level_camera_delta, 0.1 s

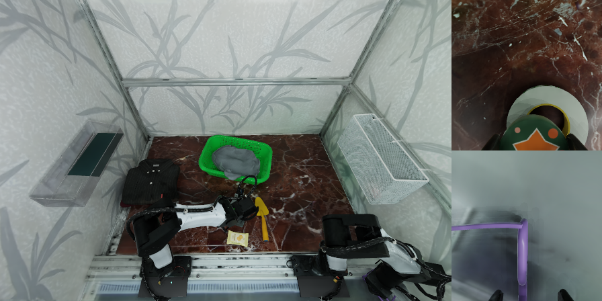R 541 846 52, 9 97 -22, -88 -3 -48, 38. L 32 841 323, 10 90 42, 95 4 -32, 47. Camera 885, -1 77 64, 100 1 0

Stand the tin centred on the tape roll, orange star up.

R509506497499499497499 L513500504500502495497
